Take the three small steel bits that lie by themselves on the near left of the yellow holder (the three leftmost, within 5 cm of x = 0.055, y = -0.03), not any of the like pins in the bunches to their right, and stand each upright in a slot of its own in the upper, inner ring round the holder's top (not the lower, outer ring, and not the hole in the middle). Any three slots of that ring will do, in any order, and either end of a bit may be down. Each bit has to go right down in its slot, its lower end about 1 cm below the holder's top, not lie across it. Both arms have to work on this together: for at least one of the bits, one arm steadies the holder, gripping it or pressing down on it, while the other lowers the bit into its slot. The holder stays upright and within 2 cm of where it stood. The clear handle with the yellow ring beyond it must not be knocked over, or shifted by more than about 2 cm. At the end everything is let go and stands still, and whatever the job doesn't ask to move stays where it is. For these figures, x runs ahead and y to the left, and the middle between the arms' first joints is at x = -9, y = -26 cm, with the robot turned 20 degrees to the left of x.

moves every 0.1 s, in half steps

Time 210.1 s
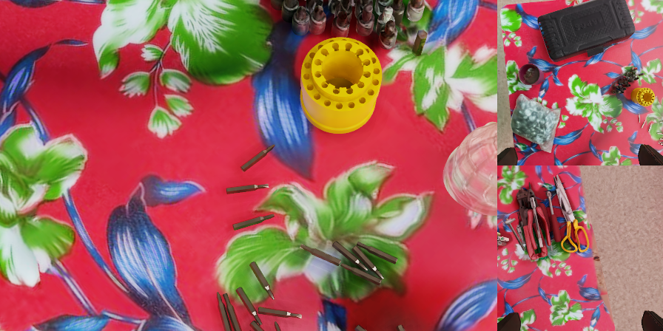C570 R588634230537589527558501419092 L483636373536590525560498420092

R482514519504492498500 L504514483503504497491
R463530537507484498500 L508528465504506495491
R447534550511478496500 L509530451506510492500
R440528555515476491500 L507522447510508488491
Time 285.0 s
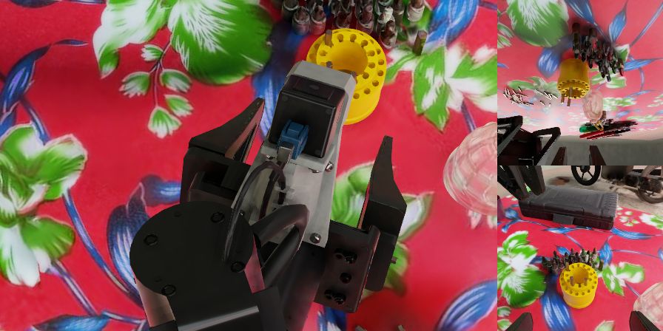C570 R511686325533535588594498466074 L508675353530585456581501559019

R499496502
R499496502
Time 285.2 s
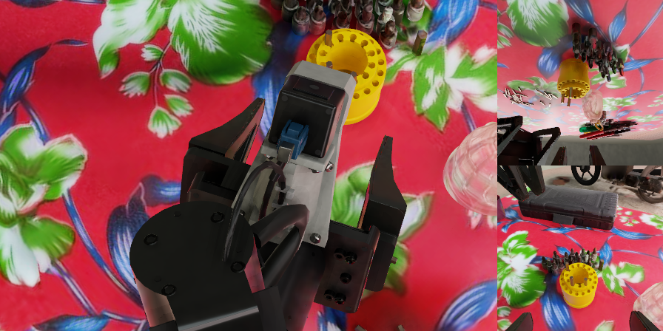C570 R511686325533535588594498466074 L508675353530585456581501559019

done
